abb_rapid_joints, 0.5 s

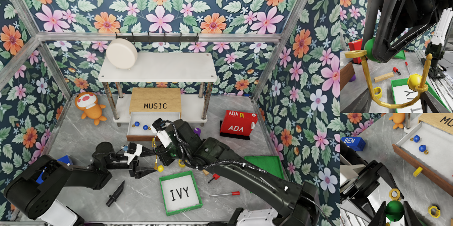R joints 50 74 67 -34 -4 10, 236 -7 242, 42 61 -67, 71 -68 -18, 25. L joints -30 91 23 68 59 -1, 216 12 181, 1 -100 -1, -100 -1 1, 68. Camera -130 -44 883, 64 -1 -76, 0 -100 1
T_ROB_R: MoveAbsJ [50.5,73.9,66.7,-34.4,-4.2,10.4], vmax, fine, tool0;
T_ROB_R: g_MoveTo 25.0;
T_ROB_L: MoveAbsJ [-29.8,90.7,23.3,67.6,59.0,-0.6], vmax, fine, tool0;
T_ROB_L: g_MoveTo 68.4;

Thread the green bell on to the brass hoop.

T_ROB_R: MoveAbsJ [50.2,74.9,73.3,-42.6,-4.7,10.1], vmax, fine, tool0;
T_ROB_R: g_MoveTo 14.5;
T_ROB_L: MoveAbsJ [-29.8,90.9,23.2,68.8,59.2,-0.5], vmax, fine, tool0;
T_ROB_L: g_MoveTo 57.4;
